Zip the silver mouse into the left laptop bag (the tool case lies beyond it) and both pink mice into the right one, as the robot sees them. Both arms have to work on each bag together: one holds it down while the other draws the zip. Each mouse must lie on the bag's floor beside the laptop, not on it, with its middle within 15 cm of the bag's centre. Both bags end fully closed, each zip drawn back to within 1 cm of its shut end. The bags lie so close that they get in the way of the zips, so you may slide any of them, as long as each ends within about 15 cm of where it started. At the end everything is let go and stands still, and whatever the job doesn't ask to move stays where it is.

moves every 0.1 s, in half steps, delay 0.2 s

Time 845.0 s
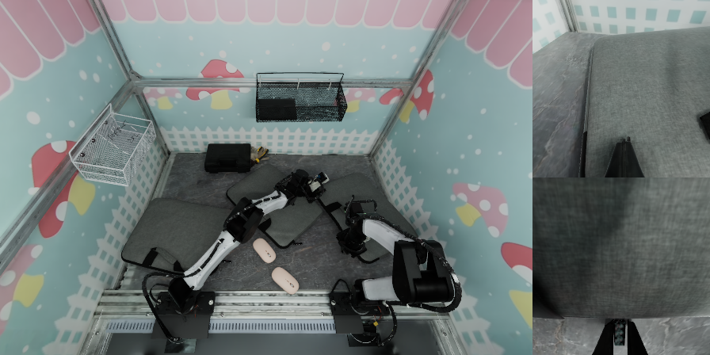C551 R584723333499600499543500409008 L574715404588537529529504404000

R484500543506508502500 L482582484482496519500
R483500545512506504500 L482582484482496519500
R481500551515504507500 L482582484482496519500
R479498557518502509500 L482582484482496519500
R475496564521502509500 L482582484482496519500
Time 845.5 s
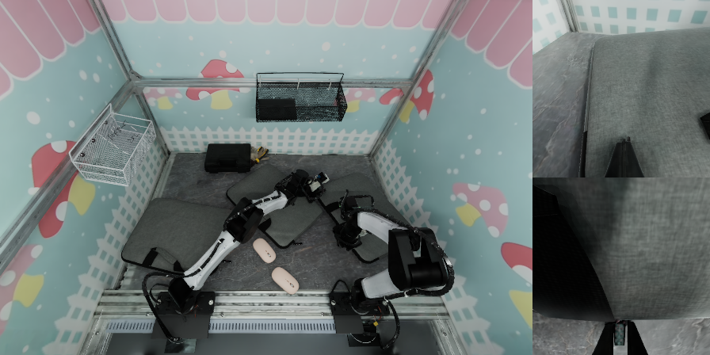C551 R582724339499600501539501408008 L574715404588537529530504405000

R472496572524502511500 L482582484482496519500
R468496577527502514500 L482582484482496519500
R467496581529502515500 L482582484482496519500
R466496585531502516500 L482582484482496519500
R464496589532502517500 L482582484482496519500
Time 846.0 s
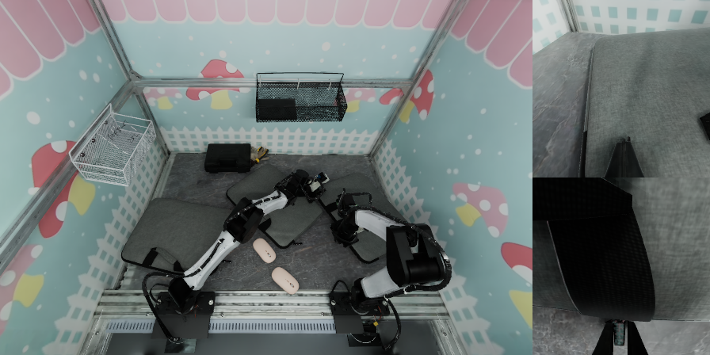C551 R580724343498600505539505408009 L574715404588537529530504405000

R462496592534500519500 L482582484482496519500
R460496593535500520500 L482582484482496519500
R458496596535500520500 L482582484482498519500
R457496598535500520500 L482582484482498519500
R455496600535500520500 L482582484482498519500
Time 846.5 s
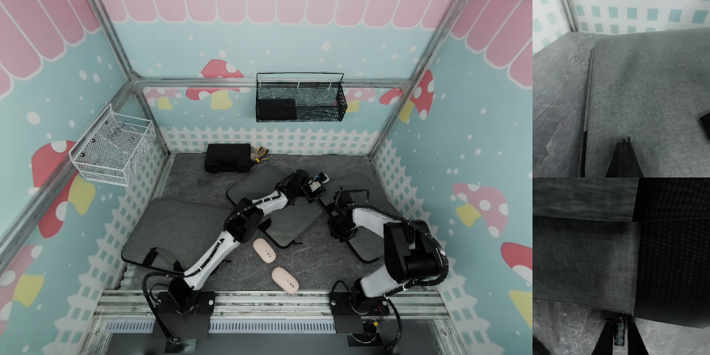C551 R577724350496599513539513409009 L574715404588537529530504405000

R457496598531498519500 L481582482481498518500
R457496598529498518500 L482582481481498518500
R462496587525498517500 L482582481481498518500
R466496573525498517500 L482582481481498518500
R470498561523498516500 L482582481481498518500
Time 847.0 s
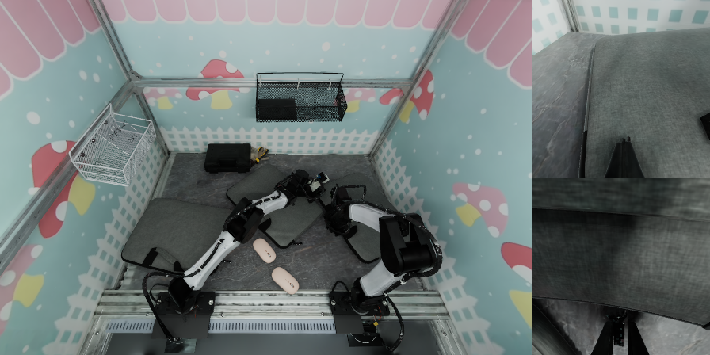C551 R573724359494598519538520410010 L574715404588537529530505405000

R474496553522498514500 L482582481481498518500
R476498550519498515500 L482582481481498518500
R478498548519498515500 L482582481481498518500
R478498544517498514500 L482582481481498518500
R479498540516498512500 L482582481481498518500
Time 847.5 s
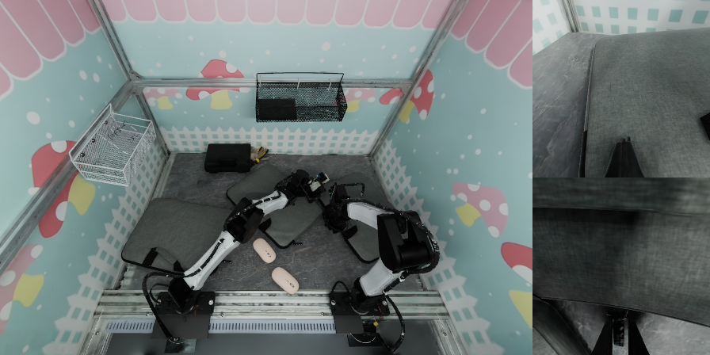C551 R572724362492597522538523410010 L574715404588537529530505405000

R482498536514500511500 L482582481481498518500
R483498532513500510500 L482582481481498518500
R485498529511500509504 L482582481481498518500
R487498523509498507500 L481582482481498518500
R489498517508498506500 L482582481481498518500
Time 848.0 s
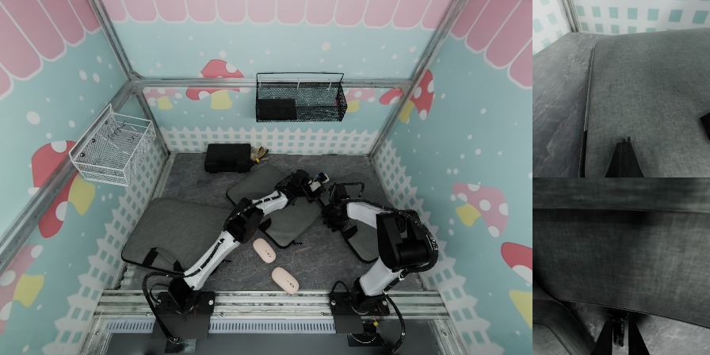C551 R571724365490596526537528411010 L574715404588537529530505405000

R493498512506500505500 L482582481481498518500
R497498508 L482582481481498518500
R498498503 L482582481481498518500
L482582481481498518500
L482582481481498518500
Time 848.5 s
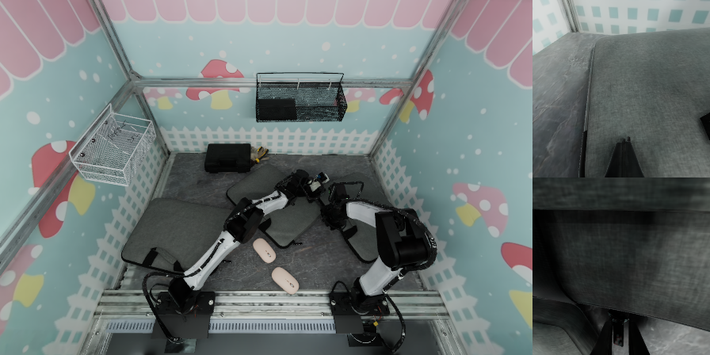C551 R570724367488595529537531412011 L574715404588537529530505405000

L482582481481498518500
L482582481481498518500
R501498496 L482582481481498518500
R501500496 L482582481481498518500
R501500496 L482582481481498518500
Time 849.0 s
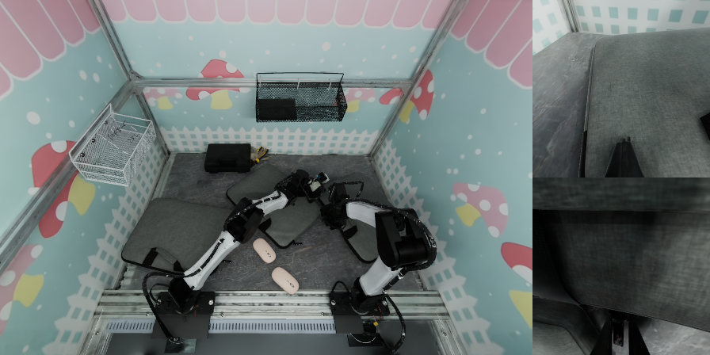C551 R570724368488595530537532413011 L574715404588537529530505405000

R501500493 L482582481481498518500
R501500493 L482582481481498518500
R501500493 L482582481481498518500
R501500496498500499514 L481566482485498516500
R502502497497500498511 L481550485487498513500
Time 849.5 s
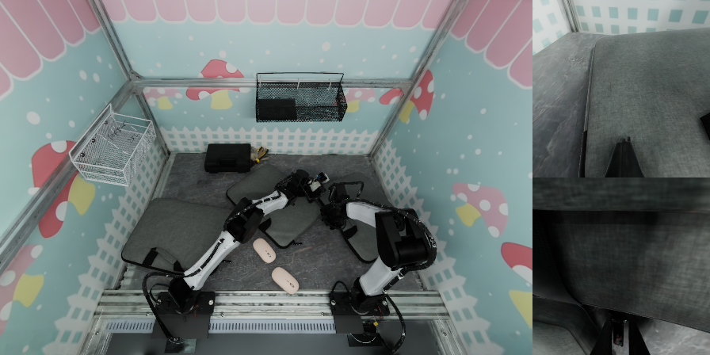C551 R570724368488595530536533413011 L574715404588537529530505405000

R502502494495500496507 L476514489492500507500
R506512476486500495500 L473478492498500503500
R505494474485500496500 L443442486496500505500
R505478474485500496500 L419404480496498505500
R511440473489490491500 L380390478493490509500
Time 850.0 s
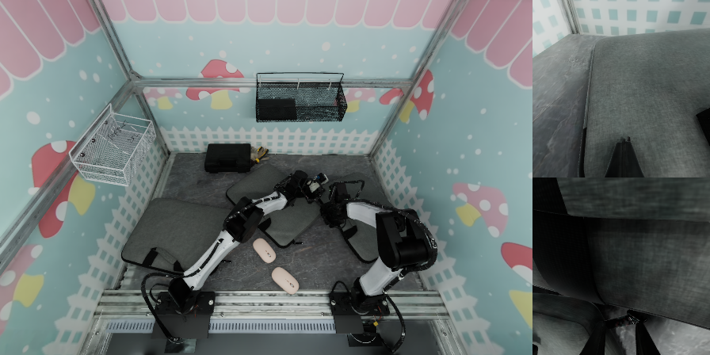C551 R569722371486593535536538415022 L572715402588537530530505405000

R521416463487480485500 L361374483494482511500
R542442439482456474506 L353370484497474510500
R556480422478436463506 L356358487503470510500
R566524409474422455508 L355358484505468509500
R560540410475414450505 L353370484503466512500
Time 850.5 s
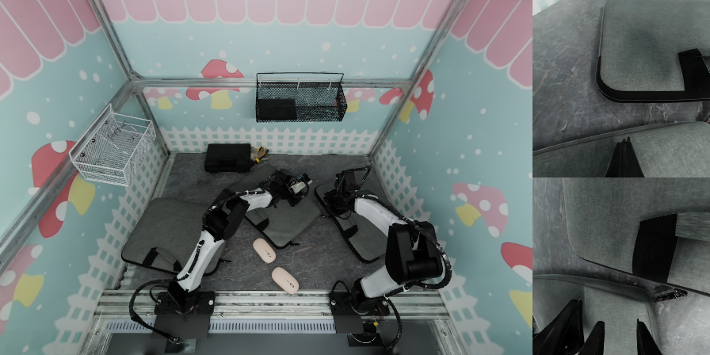C551 R573702377485586549548549428027 L544710394577556531540496409000

R555542413480408451507 L359386486501466511500
R549544414481404452505 L367400488501468511500
R548544418483404454507 L401416491502476507500
R544544420483402456505 L427426493504482505500
R540542422485402458507 L460434499507488498500
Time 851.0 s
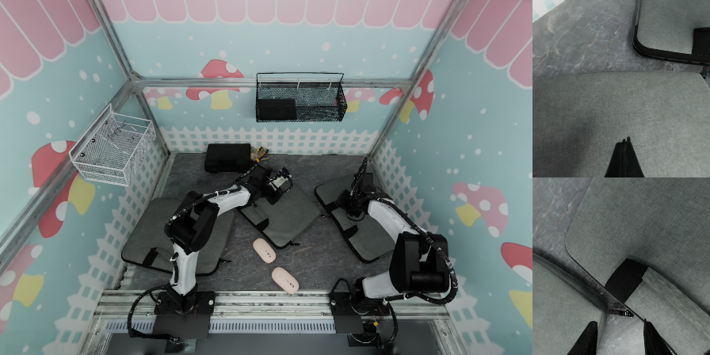C551 R586701374489586550587532463038 L518699389562568540557497418000

R538540425485400458505 L478436503509492495500
R529540427484406462506 L488434506512494491500
R521542428483410466500 L494428511516494489500
R507544429479428478500 L495424514517496488500
R496544431475442486500 L496424515517496488500
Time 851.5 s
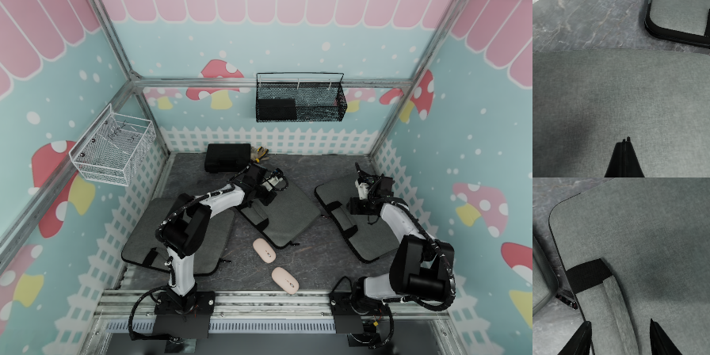C551 R599700372490585552599504513047 L513700387557572539559497420000

R482546432471460495500 L497428513517496488500
R475546435469474501500 L501442511513498490500
R472546435467484507500 L504466508509498495500
R474546436465490509500 L504488505
R474546436466494511500 L502500504
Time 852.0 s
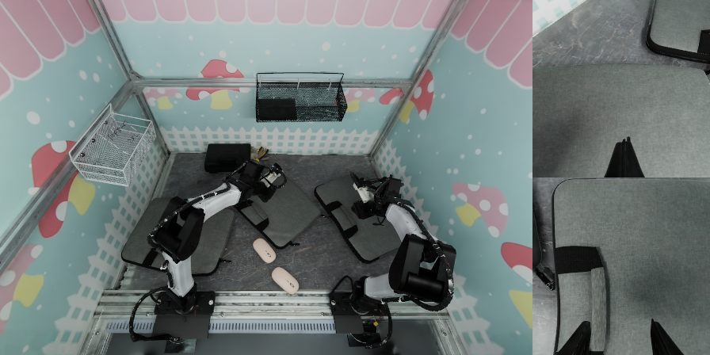C551 R601699372489584553594491534047 L513691388560567545561499421000

R474546436466496511500
R477544439467496510500
R479540446470498509500
R483532454474498508500
R485526463479500507500
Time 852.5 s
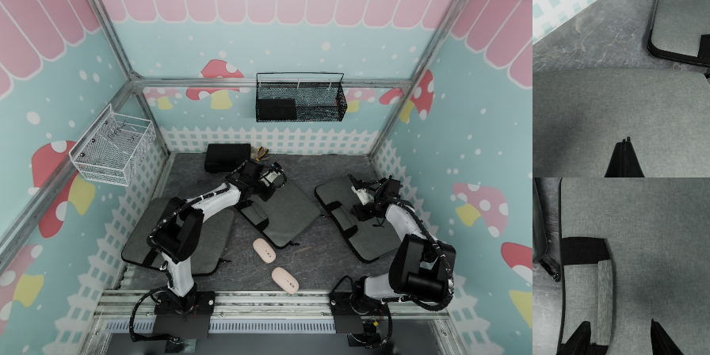C551 R600702368486587548593494537047 L513691389559566546561500421000

R489518471484500505500
R495512481489500504500
R499506489493502502500
hold
hold
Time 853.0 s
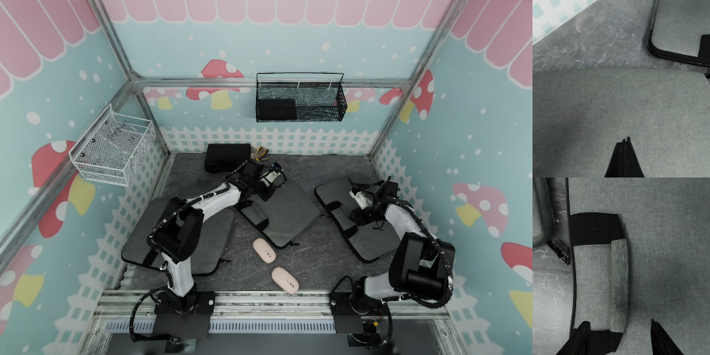C551 R598705364484590540593500537047 L513691389559566546561500421000

R502496504
R502496504
R502496504
R502496504
R502496504
R502496504
R502496504
R502496504
R502496504
R502496504
R498510516
R492524527503498500500
R489538534
